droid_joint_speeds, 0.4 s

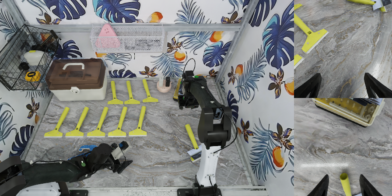R joints 3 117 102 -67 5 1, 427 -293 98, 13 -7 -99, 3 -100 8, 54. L joints -57 71 17 18 1 1, 177 35 52, 43 -67 -60, -84 -54 0, 77. Camera -128 -61 883, 62 -1 -78, -1 -100 0

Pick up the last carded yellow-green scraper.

[-0.04, 0.06, -0.03, -0.27, -0.02, -0.22, 0.41, -0.01, -0.02, -0.01, 0.00, 0.01, 0.00, 0.15]
